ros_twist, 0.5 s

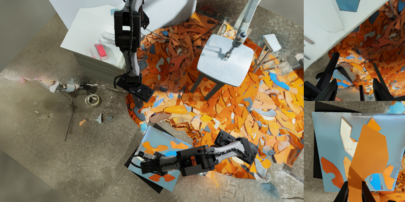R -277 6 234, 2 17 -99, 99 12 4, 22. L 270 449 525, 0 -3 -100, 89 -45 1, 57. Camera -266 35 1420, 24 15 -96, 53 -85 0

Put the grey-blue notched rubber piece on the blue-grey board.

right_twist: {linear: {x: -0.088, y: 0.032, z: -0.097}, angular: {x: 0.03, y: 0.03, z: 0.34}}
right_gripper: {position: 0.000}
left_twist: {linear: {x: 0.050, y: 0.138, z: -0.002}, angular: {x: 0.02, y: -0.02, z: 0.13}}
left_gripper: {position: 0.058}
